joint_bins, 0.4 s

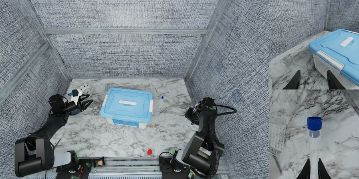R joints -32 76 53 -48 -16 9, 264 -416 115, 42 6 -91, -55 -78 -30, 13. L joints 14 75 36 20 63 19, 349 236 220, 63 -76 -14, -77 -63 -3, 49. Camera -131 -53 877, 64 -1 -77, -1 -100 0

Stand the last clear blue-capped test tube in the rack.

131 118 112 166 97 108 0 128 128 128 128 128 128 137
